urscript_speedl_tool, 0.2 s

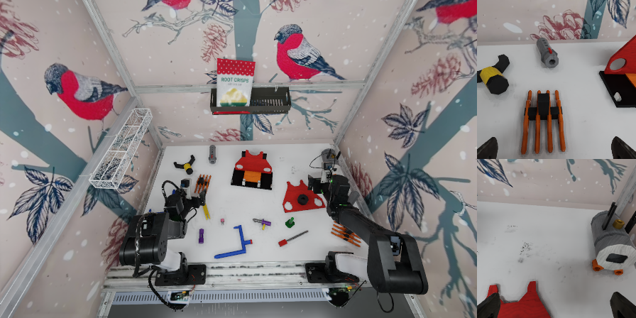R 372 745 506, 3 40 92, 100 -8 0, 91. L -228 791 473, 23 30 93, 97 -8 -22, 93. Camera 897, -2 77 64, 100 2 0

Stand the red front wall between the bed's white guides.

speedl(in_tool([-0.025, -0.070, -0.021, 0.35, -0.89, -0.61]), a=5) # right
rq_move(29) # right
speedl(in_tool([0.022, 0.146, 0.059, -0.97, 0.03, -0.08]), a=5) # left
rq_move(0) # left
